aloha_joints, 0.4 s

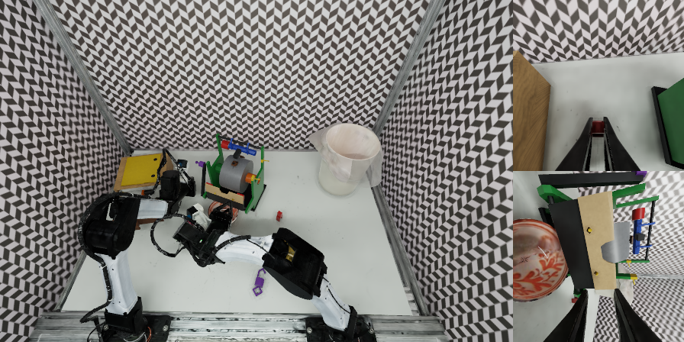R joints 65 122 85 -20 76 -27, 336 40 149, 93 -29 -21, 17 -18 97, 35. L joints -9 117 59 30 -2 0, 528 227 56, 87 -11 -48, -13 -99 -1, 15. Camera -103 -68 887, 63 2 -78, 1 -100 -1
[-0.160, 2.048, 1.029, 0.531, -0.027, -0.006, 0.16, 1.143, 2.122, 1.488, -0.349, 1.321, -0.463, 0.36]

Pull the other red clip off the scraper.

[-0.159, 2.065, 1.006, 0.554, -0.027, -0.010, 0.00, 1.152, 2.139, 1.505, -0.382, 1.348, -0.447, 0.38]
